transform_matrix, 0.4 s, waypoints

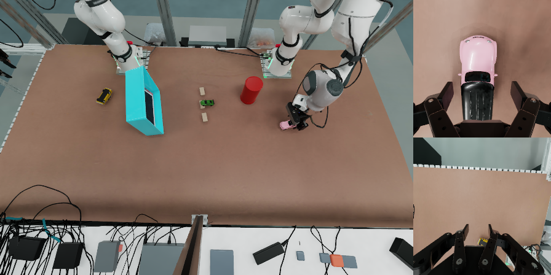R 309 -921 301, 0 0 -100, -100 -2 0, 55. L 432 551 37, 0 1 -100, -97 -23 0, 82. Camera 840 28 931, -32 0 -95, -2 100 1
right matrix: 0.024 -1.000 -0.001 0.309 -1.000 -0.024 0.001 -0.921 -0.001 0.001 -1.000 0.301; gripper: 0.055
left matrix: 0.229 -0.973 -0.004 0.432 -0.973 -0.229 0.007 0.551 -0.007 0.003 -1.000 0.037; gripper: 0.082

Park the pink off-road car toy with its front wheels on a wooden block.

right gripper: 0.054
left matrix: 0.230 -0.973 -0.006 0.435 -0.973 -0.230 -0.001 0.551 -0.001 0.006 -1.000 0.029
